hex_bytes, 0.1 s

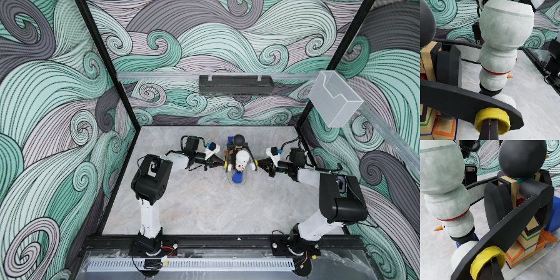R 244 730 481, -92 20 33, 36 13 92, 0. L 68 729 477, 98 19 -11, -7 -17 -98, 0. Camera 869, 0 75 66, 100 0 0

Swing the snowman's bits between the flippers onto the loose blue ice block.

8707FA7F57EF81279BFFF8678027F981D80784BFFF
